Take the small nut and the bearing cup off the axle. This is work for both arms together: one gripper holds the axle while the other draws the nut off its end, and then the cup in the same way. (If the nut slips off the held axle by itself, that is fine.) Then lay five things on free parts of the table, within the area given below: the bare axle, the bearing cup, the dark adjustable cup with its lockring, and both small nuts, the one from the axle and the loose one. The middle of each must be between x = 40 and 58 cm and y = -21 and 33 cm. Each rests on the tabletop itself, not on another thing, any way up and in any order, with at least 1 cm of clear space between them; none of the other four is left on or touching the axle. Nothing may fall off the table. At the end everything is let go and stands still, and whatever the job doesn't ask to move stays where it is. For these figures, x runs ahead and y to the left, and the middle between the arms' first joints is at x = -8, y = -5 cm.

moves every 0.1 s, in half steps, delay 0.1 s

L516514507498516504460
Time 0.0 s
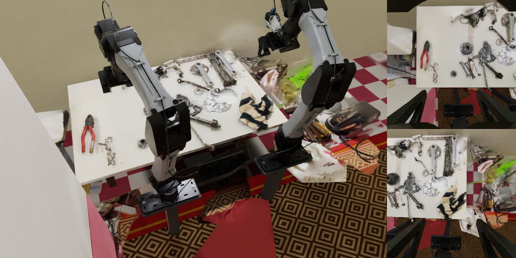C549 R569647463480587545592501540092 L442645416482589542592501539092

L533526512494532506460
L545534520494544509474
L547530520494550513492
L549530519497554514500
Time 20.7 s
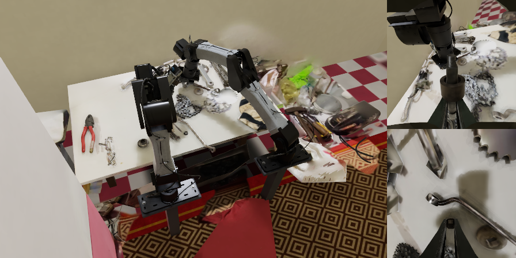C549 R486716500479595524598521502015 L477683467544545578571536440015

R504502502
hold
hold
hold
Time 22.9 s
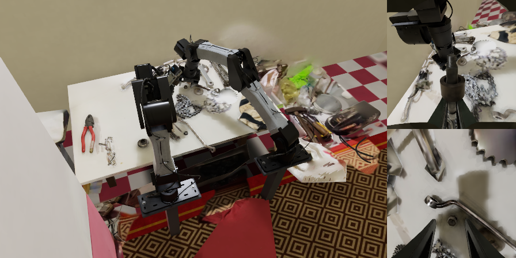C549 R486716500478594525598522503053 L477683467544544578571536439015

R508416483502502503500
R505384481505504509500
R497364472497512518500
R492360463488520526500
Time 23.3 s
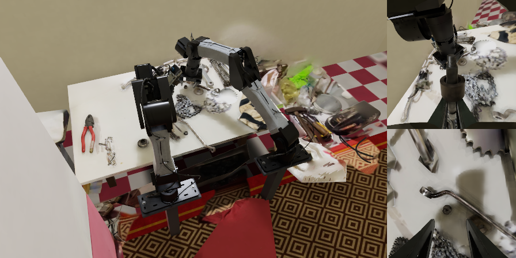C549 R490711496482596520598518501057 L477683467544544578571536439015

R479368454480526533500
R474376446476530538500
R474376441473532540500
R475374436472532538500
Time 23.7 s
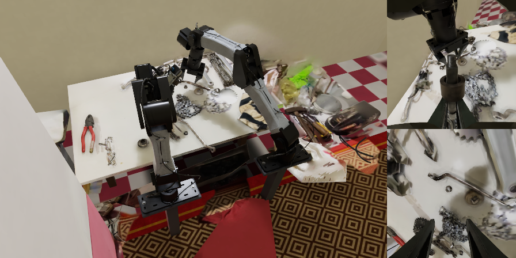C549 R490698489478597512596524486057 L477683467544544578571536439015

R479376431469532538500
R477378432469530538500
R480382425467530539500
R484390421464530536500
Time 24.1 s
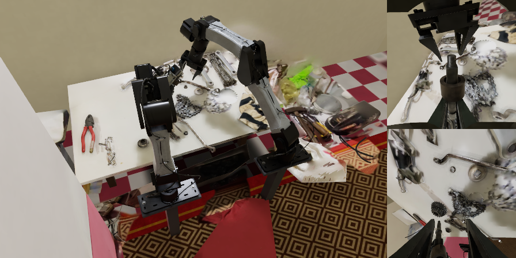C549 R489683480464593501587534465057 L477683467544544578571536439015

R484400421461530536500
R480406425460530534500
R470434432467524530500
R462460437472518524500
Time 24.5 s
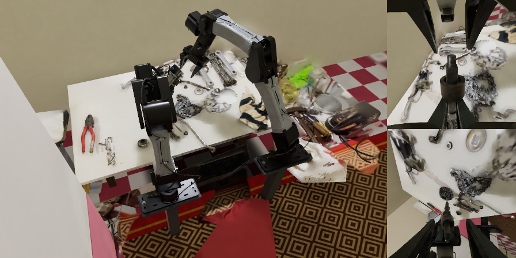C549 R487672472452587493575537445057 L477683467544544578571536439015

R460490450480512517500
R460504457486506511500
R466506464491502508500
R477492474492500507500
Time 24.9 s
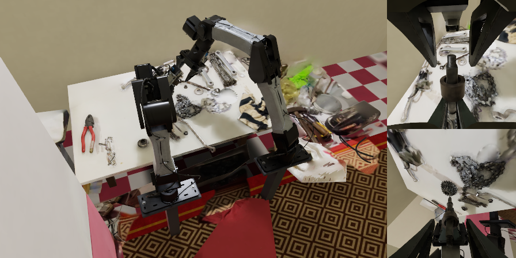C549 R482677468448585491570537439057 L477683467544544578571536439015

R481488476495500508500
R479490480498498508500
R479494477497498507500
R479492477497498507500
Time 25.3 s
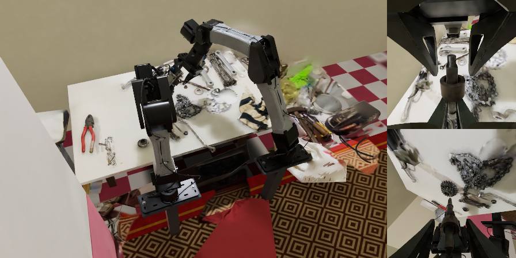C549 R480679467447584491570537438057 L477683467544544578571536439015

R481494481497498507500
R482496483496498505500
R483496480
R484496482
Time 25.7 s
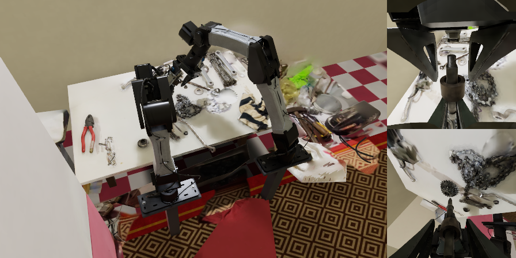C549 R478680467447584491569537438057 L477683467544544578571536439015

R487496482
R491494485
R489492486
R489492486
R489492486
R490492487
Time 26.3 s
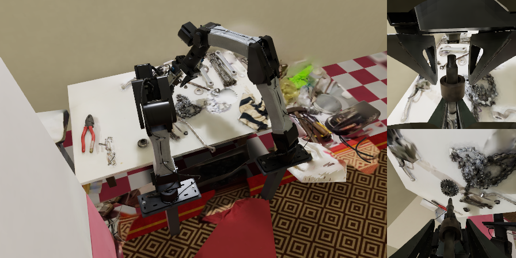C549 R478680466446584490569537438057 L477683467544544578571536439015

R493492492
R495494496
R497494499
R498496501
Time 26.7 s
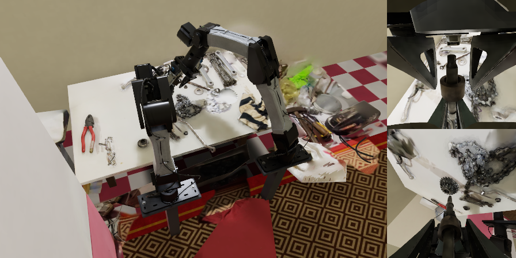C549 R477680464446583489569537438057 L477683467544544578571536439015

R498496501
hold
R498496501
hold
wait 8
